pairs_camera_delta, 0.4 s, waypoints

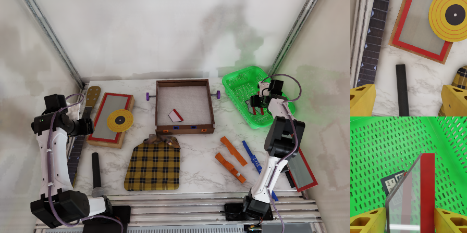R 456 -86 1117, 4 -10 99, 100 -4 -4, 46. L -385 53 837, -7 14 99, 98 -17 10, 60. Camera 986, -1 -52 -85

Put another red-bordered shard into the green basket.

R: position x=+2 y=+2 z=+7 rotation rx=+1.4 ry=-0.1 rz=+0.0 grip=-11 | L: position x=+0 y=+0 z=+0 grip=+1
